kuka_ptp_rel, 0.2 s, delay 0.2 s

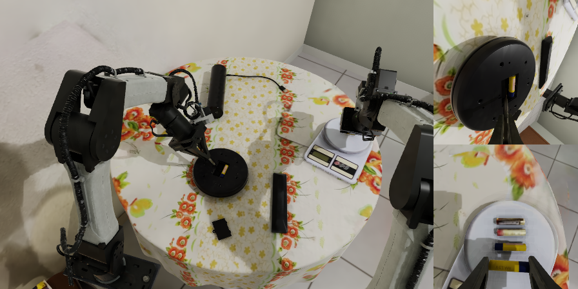R joints 3 124 97 -31 1 0, 542 -246 80, 54 1 -84, 5 -100 2, 44. L joints -3 110 75 -58 41 5, 327 141 77, -8 -65 -75, -10 -75 66, 5. Camera -113 -15 712, 60 17 -78, 27 -96 0

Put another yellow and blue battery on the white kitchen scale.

R: PTP_REL {A1 -0.02, A2 -0.02, A3 0.27, A4 -0.27, A5 -0.02, A6 -0.06}
R: GRIP(34.2)
L: GRIP(0.0)
